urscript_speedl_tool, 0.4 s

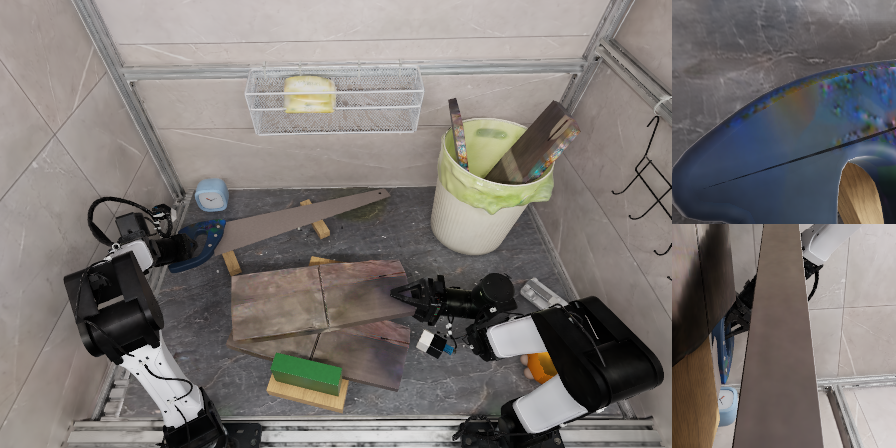R 111 671 365, -99 -6 9, 7 -100 3, 19. L -413 786 586, 19 72 67, 96 -29 4, 27. Camera 876, -1 77 64, 100 2 0

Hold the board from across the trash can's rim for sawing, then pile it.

speedl(in_tool([-0.001, 0.003, 0.001, -0.01, 0.00, -0.01]), a=5) # right
rq_move(255) # right
speedl(in_tool([-0.001, 0.000, -0.001, 0.00, 0.00, 0.00]), a=5) # left
rq_move(255) # left
